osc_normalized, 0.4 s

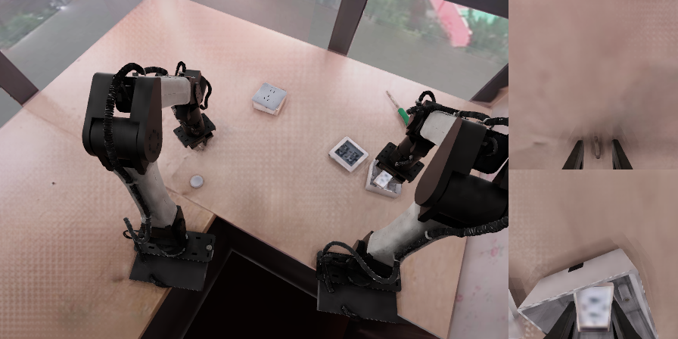R 267 -311 28, 0 -1 -100, -58 -82 1, 32. L 298 237 13, 0 0 -100, 72 -69 0, 27. Camera -114 6 733, 44 7 -90, 15 -99 0

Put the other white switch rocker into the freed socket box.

[0.003, 0.001, 0.000, -0.003, 0.002, -0.002, 0.00, 0.002, 0.004, -0.001, 0.010, 0.001, 0.001, 1.00]
